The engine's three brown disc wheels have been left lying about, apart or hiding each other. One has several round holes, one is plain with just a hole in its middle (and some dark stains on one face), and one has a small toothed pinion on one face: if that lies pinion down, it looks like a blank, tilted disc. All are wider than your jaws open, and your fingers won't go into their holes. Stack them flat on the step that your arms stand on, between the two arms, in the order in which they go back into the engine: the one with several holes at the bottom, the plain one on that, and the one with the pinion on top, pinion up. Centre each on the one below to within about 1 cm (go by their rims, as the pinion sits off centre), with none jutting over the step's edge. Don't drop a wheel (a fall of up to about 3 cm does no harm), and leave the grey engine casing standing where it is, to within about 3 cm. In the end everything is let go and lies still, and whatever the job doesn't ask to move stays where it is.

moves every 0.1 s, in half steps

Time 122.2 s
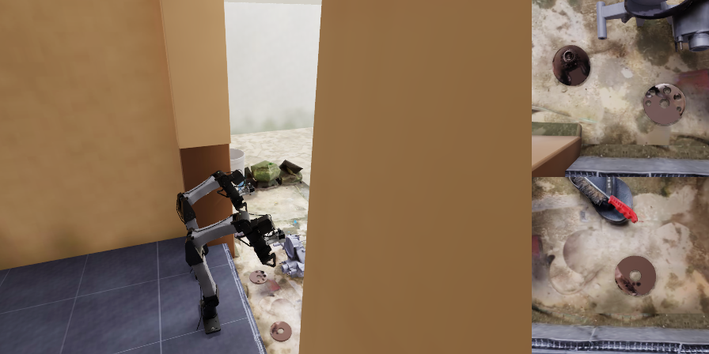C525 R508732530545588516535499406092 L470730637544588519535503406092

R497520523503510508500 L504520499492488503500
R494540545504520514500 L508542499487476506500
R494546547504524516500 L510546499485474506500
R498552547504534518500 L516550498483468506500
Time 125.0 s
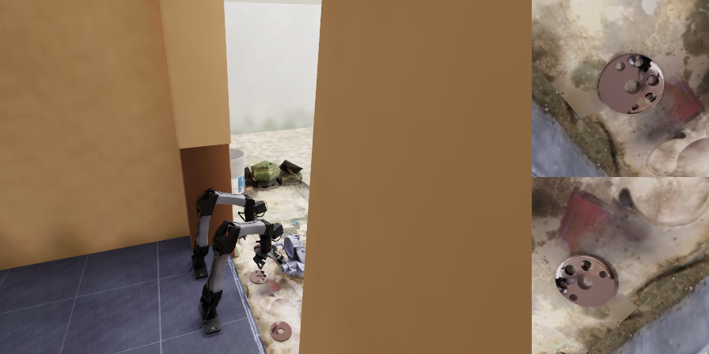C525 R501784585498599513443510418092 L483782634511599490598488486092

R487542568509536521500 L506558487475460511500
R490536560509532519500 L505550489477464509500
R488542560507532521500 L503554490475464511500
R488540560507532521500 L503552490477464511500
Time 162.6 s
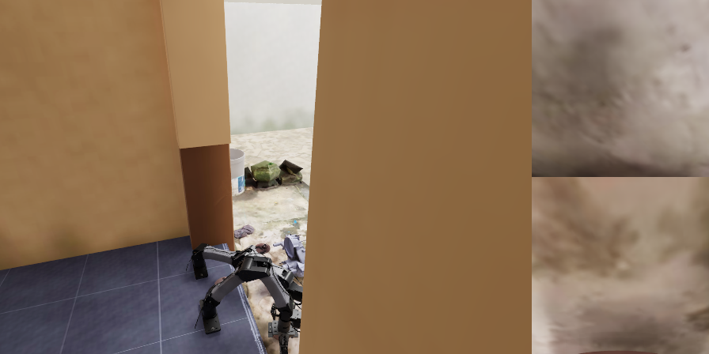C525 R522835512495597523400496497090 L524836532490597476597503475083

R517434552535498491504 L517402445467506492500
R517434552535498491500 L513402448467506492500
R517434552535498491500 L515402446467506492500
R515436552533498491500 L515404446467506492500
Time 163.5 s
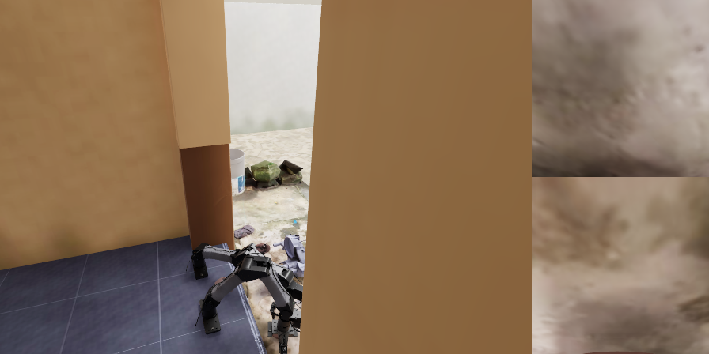C525 R521833513493597525400494496089 L523834533489596475597505475083

R518390570535494487500 L514360458466502488500
R517378578535494487500 L511350464466502488500
R510362589535492489500 L504334473464500491500
R506378588535492491500 L498350472467502492500
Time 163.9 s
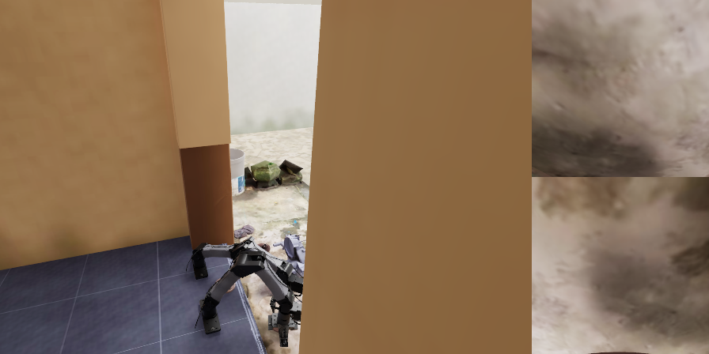C525 R521823515495597525400496494089 L523824536491596474597503477083

R503356596537490491500 L497330476465500493500
R502382587537492493500 L497356466465502493500
R485366599540490497500 L482342474463500495500
R482388593540490499500 L480364468465502497500
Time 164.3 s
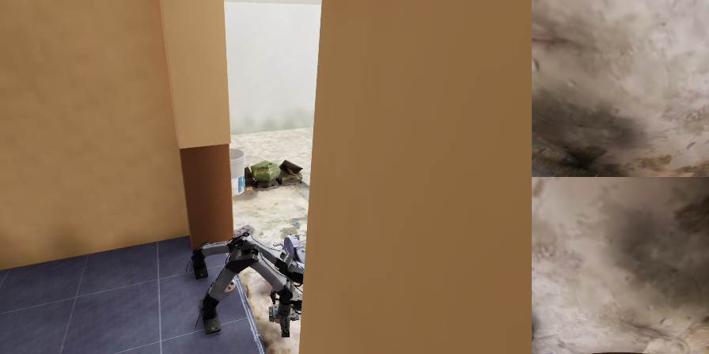C525 R522813519496597526400498491089 L523814539493596472598501480083

R476366604540488499500 L474342475463500495500
R487382595540490497500 L483360466465502493500
R466370608542488496500 L463348477463500493500
R469390597542490496500 L467366466463502493500
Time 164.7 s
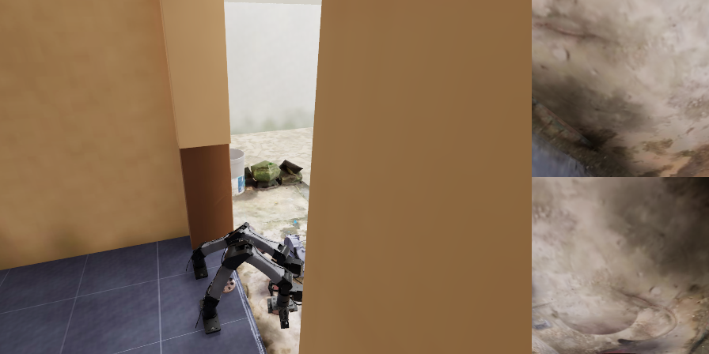C525 R520804523494596527401498487089 L520805544493595471599502483083

R448378610542488498500 L450356474461500493500
R463398598542492496500 L467374462462502491500
R443404605542490498500 L449382468460500491500
R432412606542488498500 L437388470460500491500
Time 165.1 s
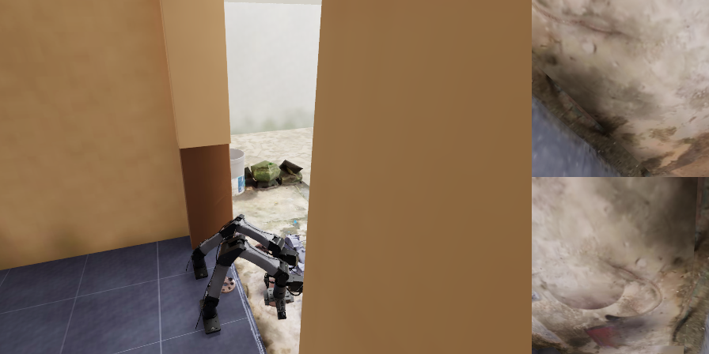C525 R515797528493596527401498483088 L514798549495595469599501487083

R418414612544486500500 L426392476460498491500
R414420610544488498500 L428396475460498487500
R415428606544488496500 L430408473460498485500
R413440603544488496500 L432418473460498485500
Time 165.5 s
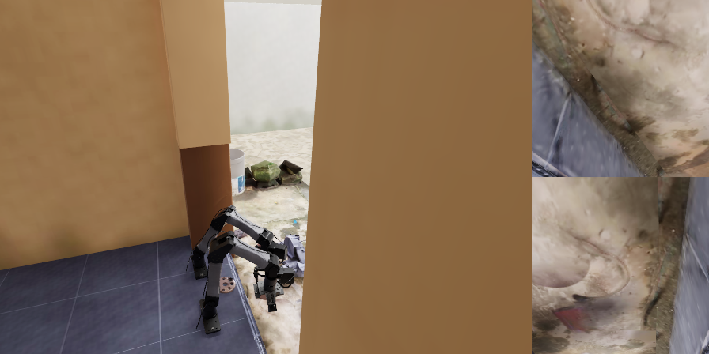C525 R502792535490596527403496478088 L500793555495595469600503493082

R413446603544488498500 L432424475459498483500
R413448603544486496500 L434428475459496481500
R417450600544486496500 L440430476459496479500
R421452600544488496504 L444430475459496479500
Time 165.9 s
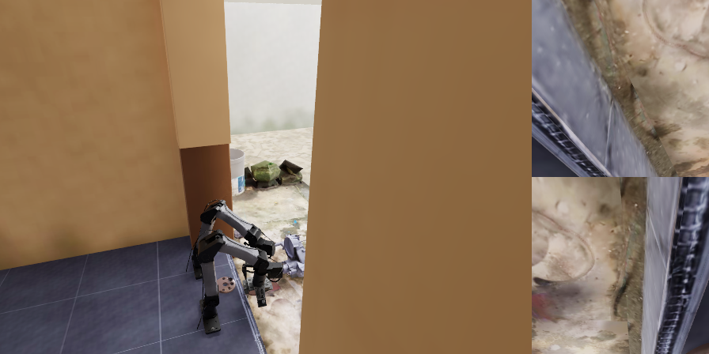C525 R489792540487595527404495472088 L486793561496595468600504499082

R421454600544488496500 L446434477459496477500
R420456598544488496500 L448436477459496477500
R421456600546488498500 L449438479459496477500
R421458600546488498500 L451438478461496477500
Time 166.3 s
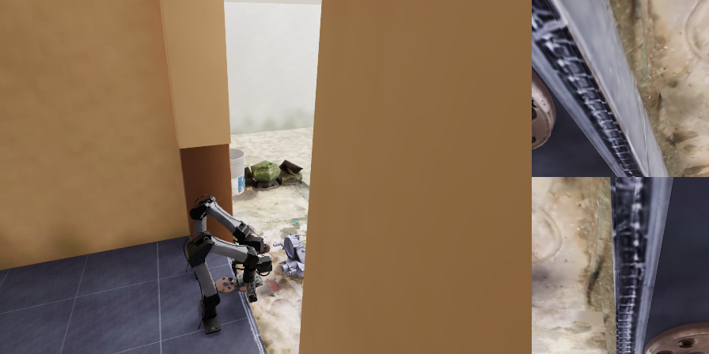C525 R477791546486595527406496466088 L472792566498595468600503505082

R423458599546486498500 L453442478461494477500
R421458600546486500500 L453444478461494477500
R421458601546486500500 L455446480460494475500
R423460601549486502500 L459448479460494475500
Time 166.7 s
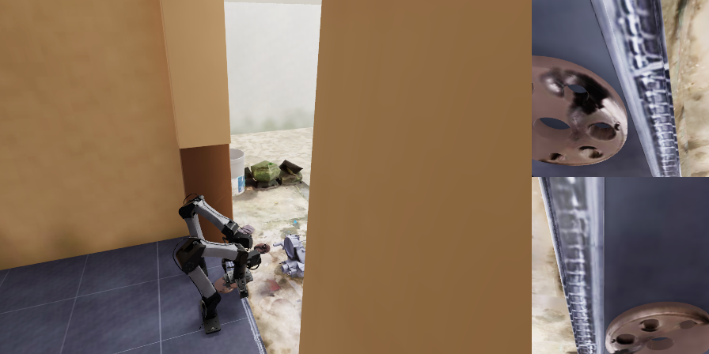C525 R464791552486595526408497460088 L459792572501595467599502510082

R429468598549486503500 L467456476461496477500
R440474595549488503500 L480464470461498477500
R450476592547490504500 L489468465463498477500
R461472588547490504500 L501466462462498475500
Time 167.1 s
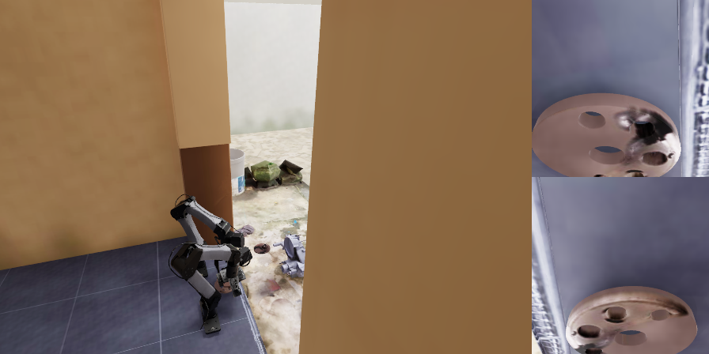C525 R455794556485595527410497457087 L449794576502595467599503514082

R477472582547492504500 L518468455462500475500
R488474578547492502500 L532470451462502473500
R496476575547494502500 L539470448462504473500
R498476575547494502500 L543472448462504473500
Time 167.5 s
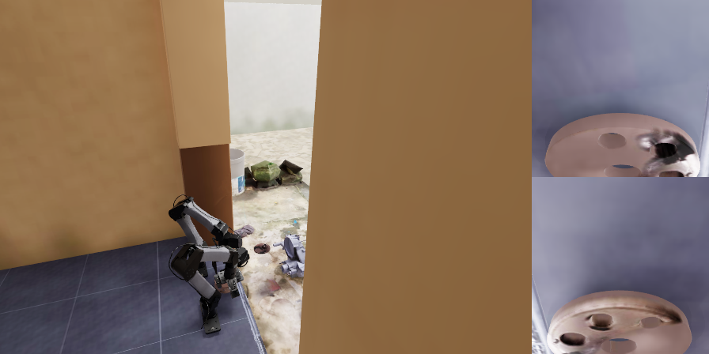C525 R453797557484595527410497456087 L447797576502595467599503515082

R498476575547494502500 L543472448462504473500
R498476575547494502500 L543472448462504473500
R500476575545494502500 L543474448462504473500
R500472575545494502500 L545468447462504473500
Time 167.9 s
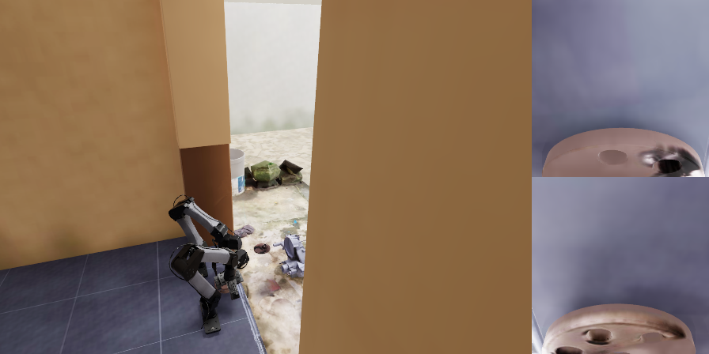C525 R453799557484595528410498456087 L446799577503594467599502515082

R500466575545494502500 L545464447462504473500
R500462575545494502500 L547458445462504473500
R500460573543494502500 L547458445462504473500
R500460573543494502500 L547456445462504475500
R500458573543494502500 L547456445462504475500
R502458572543494502500 L547456445462504473500
R502458572543494502500 L547456445462504473500
R500464573543494502500 L544462450462504475500
R500470573543494502500 L542468450464504475500
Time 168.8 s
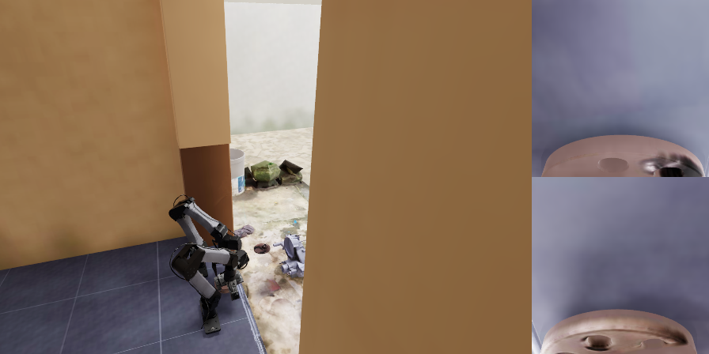C525 R453800557484595528411498455087 L446800577503594467599502516082

R500474573541494503500 L542472452465504477500
R497476571541496503500 L540474454465504477500
R497476569539496503500 L539476456465504477500
R499476569539496503500 L539476456467504476500
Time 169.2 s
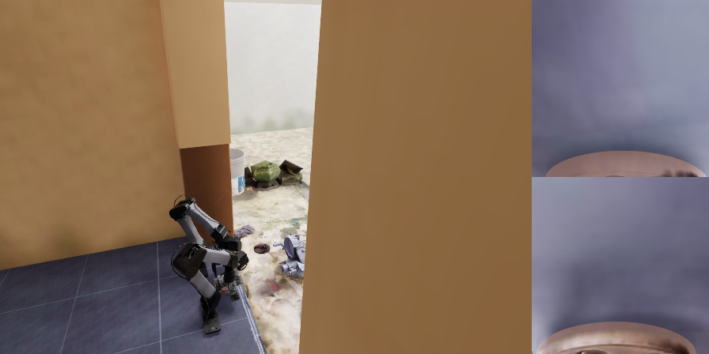C525 R452802557484595528411498455087 L446802577502595467599503516082

R501472568539496503500 L540472454467504476500
R501468566539496503500 L540468454467504476500
R501466566539496503500 L542466454467504476500
R501464566539496503500 L542466454467504476500
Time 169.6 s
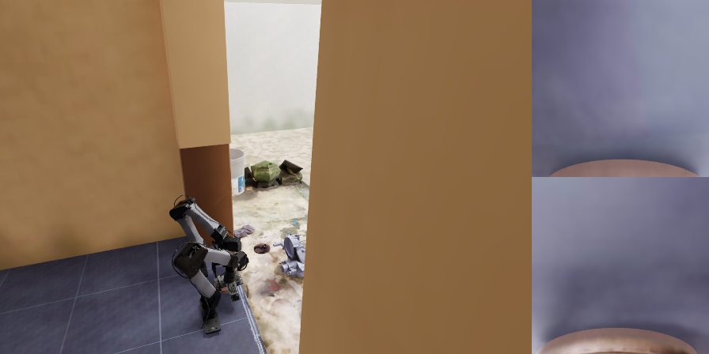C525 R452803558484595528411498455087 L446803577502595467599503516082

R501464566539496503500 L540466454467504476500
R501464564539496503500 L540464454467504476500
R501464564539496503500 L542464454467504476500
R501464564539496503500 L542464454467504476500
R501464564539496503500 L542464454467504476500
R501468566539496503500 L542470454467504476500
R501474566539496503500 L542474454467504476500
R501472566539496503500 L542474454467504476500
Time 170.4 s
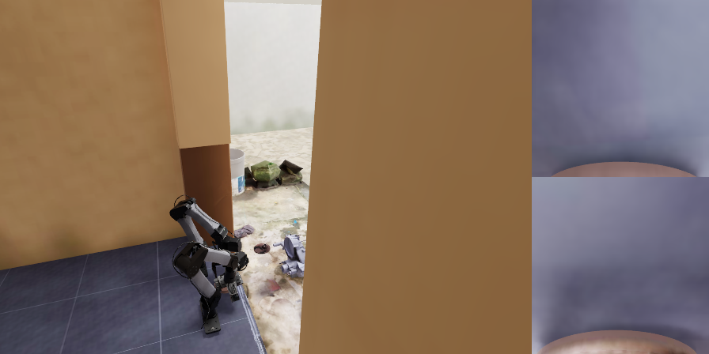C525 R452803558484595528411498455087 L446803577502595467599503516082

R501472566539496503500 L542472454466504474500
R501472566539496503500 L542472454467504476500
R501472566539496503500 L542472454467504476500
R501472566539496503500 L542472454467504476500
R501472566539496503500 L542472454467504476500
R501472566539496503500 L542472454466504474500
R501472566539496503500 L542472454467504476500
R502476556534498501500 L537476459469502478514
R502478546531498502500 L532478465473502479500
R501482536527500502514 L527482474478500483500
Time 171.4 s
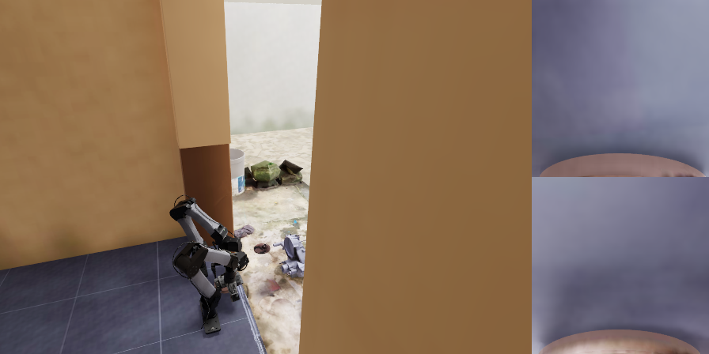C525 R453804558484595528411498455087 L446803576503593465599503515091

R501486526521500503500 L517488488486498488496
R502488514516500502500 L510490497489498491500
R502490500510500501500 L503492506493498493500
R507474491508500501500 L500476516495498495514
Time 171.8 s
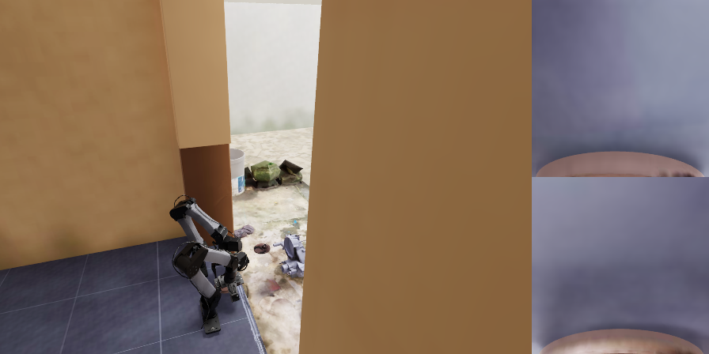C525 R453804558484594530410499456092 L447803576504593463599503517090

R510456483506500501500 L498460527499498496500
R512418486506498501500 L507426535
R515384494506494501500 L510400541502502498500
R513396494506492499500 L510424559506502501500
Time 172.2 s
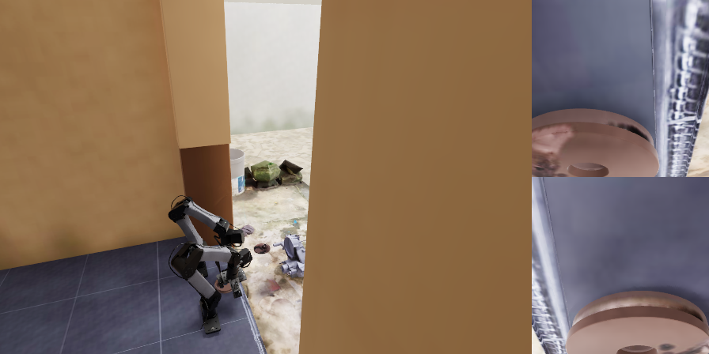C525 R458793558486594531410501457092 L454792581511593464598497521091

R502426482502490502500 L502462574509502509500
R492454471499490506500 L493498584512502517500
R491466477501492504500 L484504561510504515500
R500466486502492502500 L494502559511506507495
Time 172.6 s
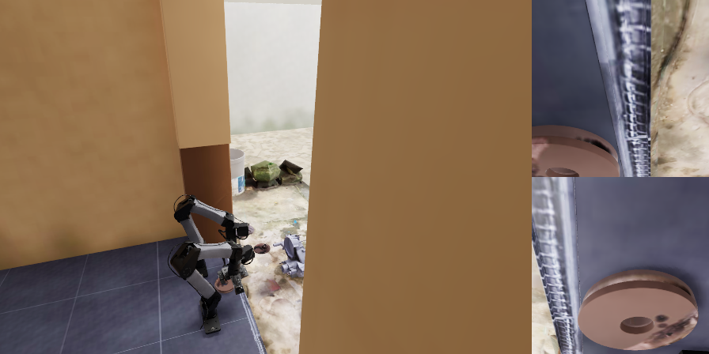C525 R459788555485595529411499455092 L457791591507594467597501524090

R504470485504490499500 L503502568513504504495
R510470485504490499500 L513508585515500506500
R507474489504492497500 L507504566513502506500
R507474489502490498500 L509504567515504504500
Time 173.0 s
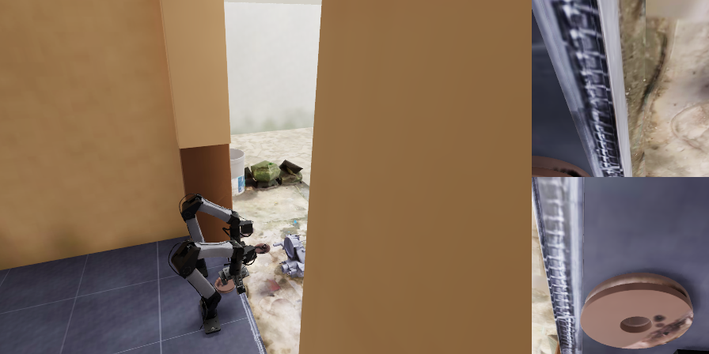C525 R460787553484595528412499453092 L461793601505596471596503527087

R508472487502492498500 L514504573514502502500
R512470484502492498500 L522508588517500504500
R510474487502494498500 L516504571514502502500
R508476485502492498500 L520504572516502500494
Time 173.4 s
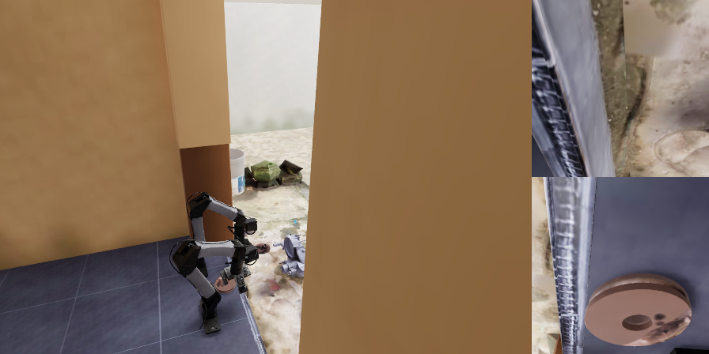C525 R462785552483595527413499451092 L466796611502597476596505529086

R510476485500492498500 L523504578516500500494
R514472482499492496500 L529508593518498502500
R510474485499492496500 L520504576516500500500
R510474483499492496500 L518502574516500500500
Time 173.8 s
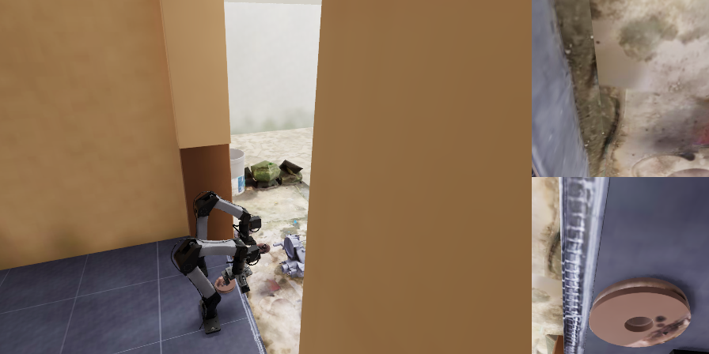C525 R464784550483595526414499449092 L471798621502598481595504532082

R509476481499492496500 L521502578516500502500
R513474480499492496500 L527506593517498504500
R510476483499492496500 L516504576515500504500
R510474483499492496500 L514504577517498504494
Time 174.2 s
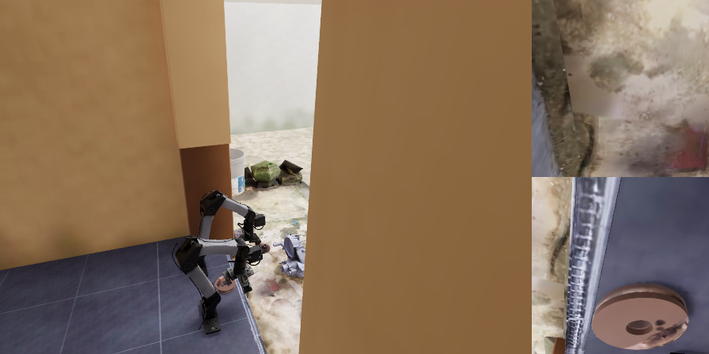C525 R466783549484596524415499447092 L477801631501599486594504535080

R509474481499492496500 L515502579517498504494
R511472478499492496500 L523506594517496506500
R508476483500492498500 L510502577515498504500
R508476483500492498500 L508502578515498506500
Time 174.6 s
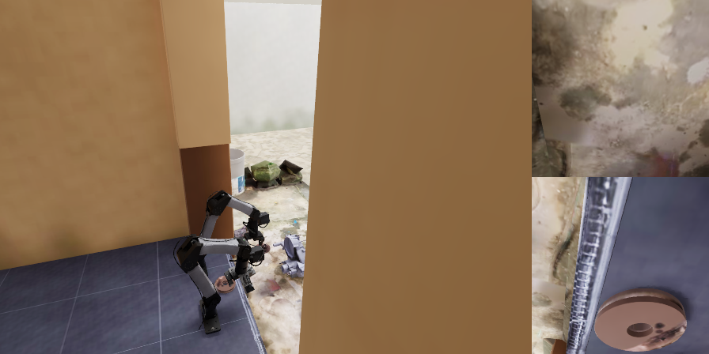C525 R469781547484596523416499445092 L483803642500600492593503538076

R508476481498492498500 L509502580515498506500
R511472478497492496500 L519504594517496508500
R508474483499492496500 L502504574513498508500
R508476481499492496500 L498502573513498510494
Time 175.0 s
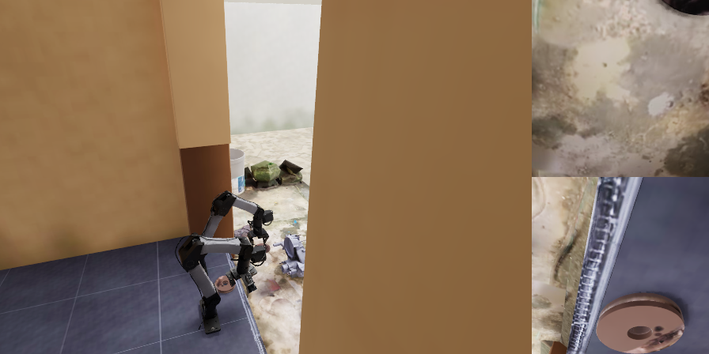C525 R471780545485597521418499443092 L489806653501600498591500540075

R508476481497492496500 L500502577514498512494
R511474478497492496500 L510504589516496512500
R508474481499494496500 L491504570510496515500
R508474481500494498500 L483504567508496517500
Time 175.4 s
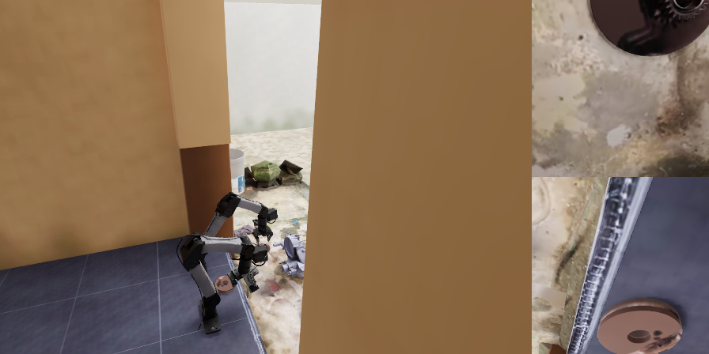C525 R473779543485597520419500441092 L496808664501600505590497543071

R507474479498492498500 L483502571509496519500
R509474479498492498500 L493504580510494517500
R508476481497494496500 L481502565508496517500
R504476481498494498500 L473502554507496519494
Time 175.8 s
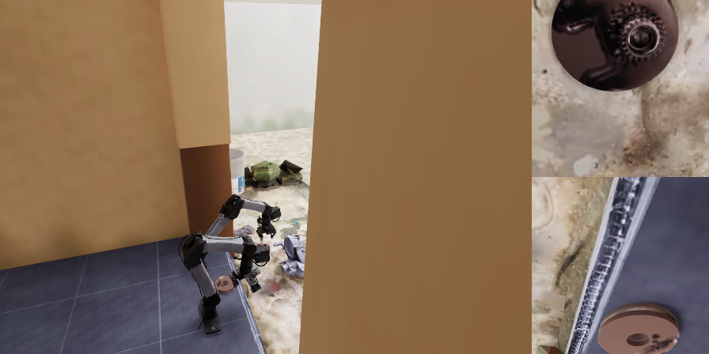C525 R475778542486597518420499440092 L502810674500599510589495545070

R502476484500494498500 L470498548507496519494
R504476483 L474498548506496517500
R502478484500494498500 L469498542504496518500
R500478486 L465498537502496518500
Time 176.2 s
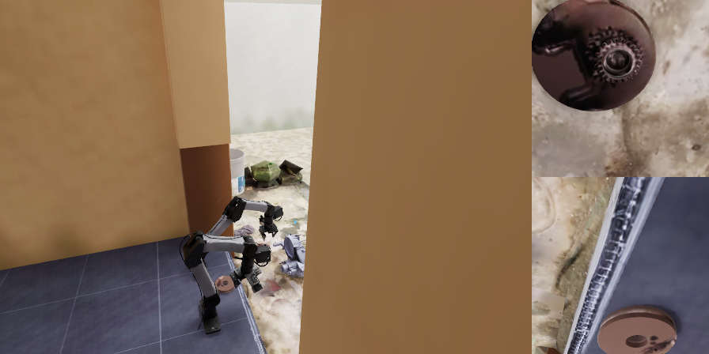C525 R476777541486598517421499438092 L505811680498599514589495546066

R498480488 L462496533502496518500
R498480488 L459496528502496516500
R498480488 L461496527502496516500
R500480488 L461496527502496516500
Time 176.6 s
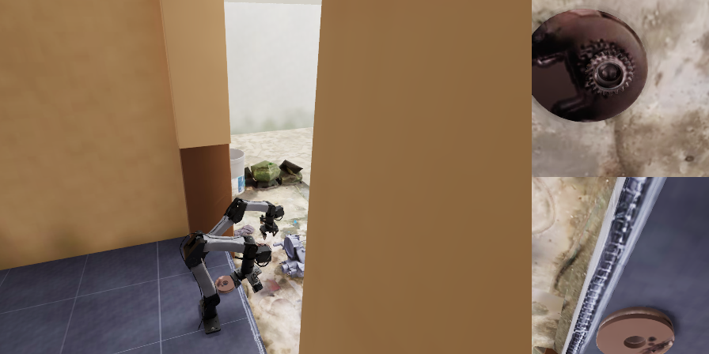C525 R476777540486598517422499438092 L506812683497599515588495547066

R500478488500496498500 L466496529502496516500
R498480488 L461496523500496516500
R497480490 L456494518500498514500
R497482490 L454494514498498514500
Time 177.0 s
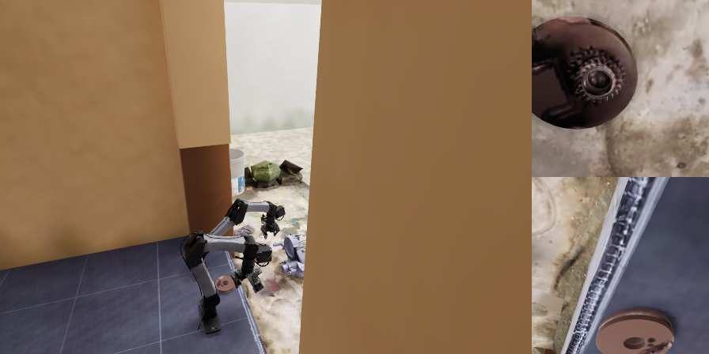C525 R477776540486598516422499437092 L507812684497599516588495547066

R497482490 L453492512498498514500
R497482490 L455492512500498514500
R497484492 L457492512500498514500
R495488495 L463492511499498510500
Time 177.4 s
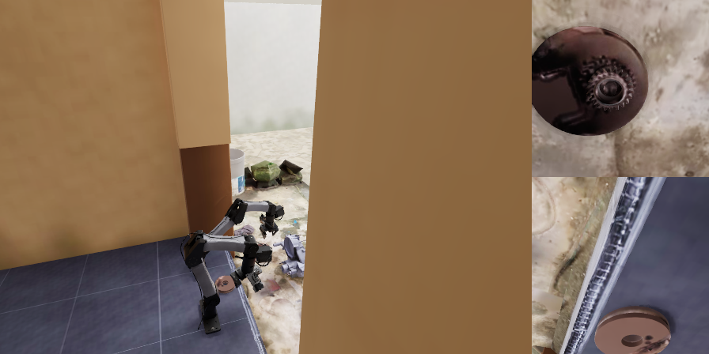C525 R477775539485598516423499436092 L504812685493599515587499548066

R496492499 L473492508499500508500
R498494500 L486494502
R500496500 L497492496
L503494496
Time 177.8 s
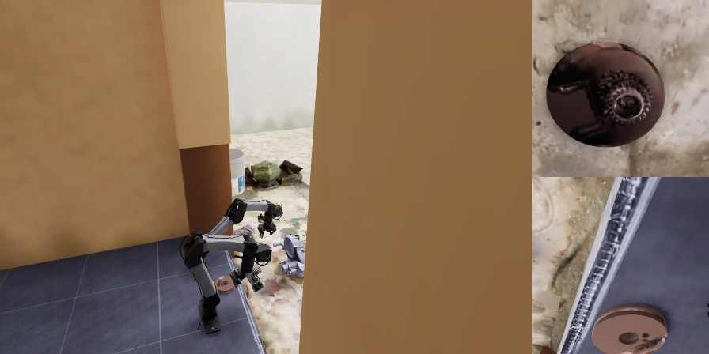C525 R476774539485598516423499436092 L501812686489598515587502549066

L506494497
L506494499
L504494499
L504494499
L504494501
L504494501
L504494501
L504494501
L502494502
L502494502
L504494501
L504494501
L502494502
L502494502
L504494501
L501524508
L496552517
L495582523
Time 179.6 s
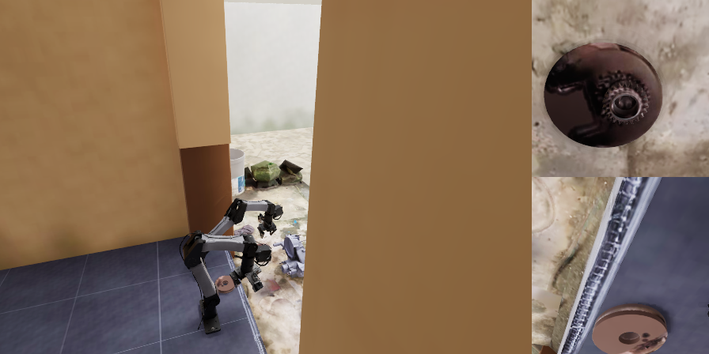C525 R476774539486598516423499436092 L501813687490598516588501548066

L494586519
L491602519
L486614514
L485620510497500504500
